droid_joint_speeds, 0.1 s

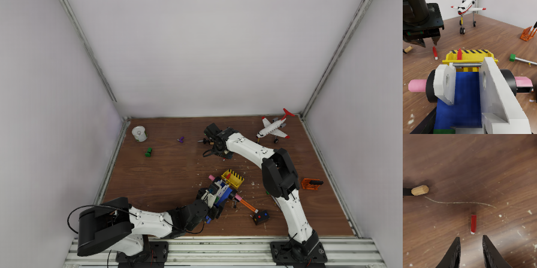R joints 37 130 111 -56 21 57, 431 -47 66, 39 -15 -91, -38 -93 -1, 30. L joints -70 81 20 37 -25 -10, 195 -3 98, 69 -62 -38, -67 -74 1, 72. Camera -110 37 879, 64 3 -77, 1 -100 -4

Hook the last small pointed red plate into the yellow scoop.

[0.00, 0.07, -0.03, 0.09, 0.01, 0.05, 0.67, 0.00, 0.00, 0.00, 0.00, 0.00, 0.00, 0.33]
